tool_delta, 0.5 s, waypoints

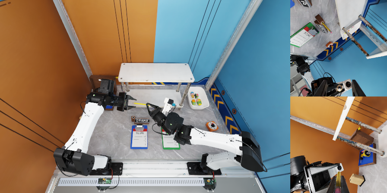R 25 540 402, -60 -2 80, 26 94 22, 8. L -57 556 426, 78 55 30, 12 -61 78, 38. Camera 863, 1 76 65, 100 -1 0

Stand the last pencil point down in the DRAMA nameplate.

R500500500500500500492 L510498447499503507501
